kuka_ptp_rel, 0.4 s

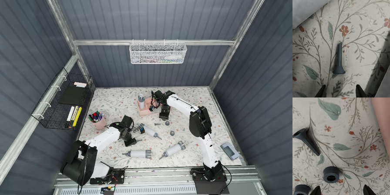R joints 34 130 113 -73 6 -40, 381 -76 69, 6 -8 -99, 96 -28 8, 57. L joints -25 79 39 -37 15 43, 207 154 45, 9 -35 -93, -94 -33 3, 38. Camera -127 74 900, 64 -1 -77, -2 -100 0

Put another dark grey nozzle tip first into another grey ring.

R: PTP_REL {A1 -0.01, A2 0.01, A3 -0.40, A4 -0.67, A5 0.12, A6 -0.01}
R: GRIP(56.5)
L: PTP_REL {A1 0.24, A2 -0.03, A3 0.06, A4 -0.13, A5 0.22, A6 -0.08}
L: GRIP(37.9)
